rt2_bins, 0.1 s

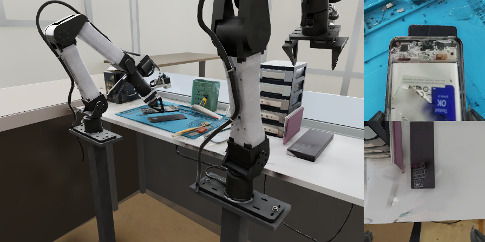R 273 -354 296, 44 0 -90, -1 -100 0, 92. L 282 243 55, 54 -26 -80, -45 -89 -1, 75. Camera -494 -560 380, 71 62 -33, 65 -76 0

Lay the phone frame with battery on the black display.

0 128 128 128 128 128 128 0 129 128 126 128 128 128 66
